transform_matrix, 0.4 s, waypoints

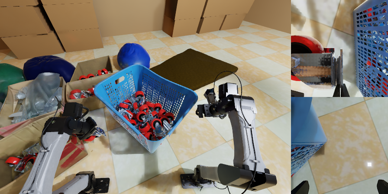R 279 -350 297, 46 2 -89, 1 -100 -2, 92. L 231 278 233, 39 -19 -90, 58 -71 40, 3. Camera -90 13 833, 68 -4 -73, -4 -100 1
right matrix: 0.886 0.011 0.464 0.279 0.001 -1.000 0.021 -0.350 0.464 -0.018 -0.886 0.297; gripper: 0.092
left matrix: 0.719 0.578 0.386 0.231 0.675 -0.712 -0.192 0.278 0.164 0.399 -0.902 0.233; gripper: 0.003

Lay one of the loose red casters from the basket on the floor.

right matrix: 0.885 0.011 0.465 0.279 0.001 -1.000 0.021 -0.351 0.465 -0.018 -0.885 0.298
left matrix: 0.737 0.619 0.272 0.236 0.666 -0.735 -0.131 0.293 0.119 0.278 -0.953 0.150; gripper: 0.000
